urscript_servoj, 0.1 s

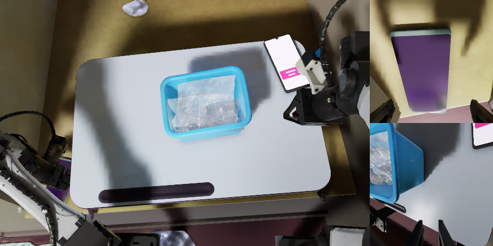R joints -3 83 59 -58 -30 -8, 272 -159 128, 16 50 -85, 16 -87 -48, 21. L joints 50 152 70 -8 0 65, 219 494 -230, -1 -1 -100, -26 -96 1, 93. Camera -37 -19 862, 37 10 -92, 3 -99 -10
servoj([-0.0515, 1.4426, 1.0320, -1.0103, -0.5319, -0.1310]) # right
rq_move(198) # right
servoj([0.8769, 2.6599, 1.2198, -0.1409, 0.0001, 1.1423]) # left
rq_move(1) # left

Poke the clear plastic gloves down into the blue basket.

servoj([0.0665, 1.4950, 1.1590, -1.0088, -0.4337, 0.0043]) # right
rq_move(200) # right
rq_move(0) # left
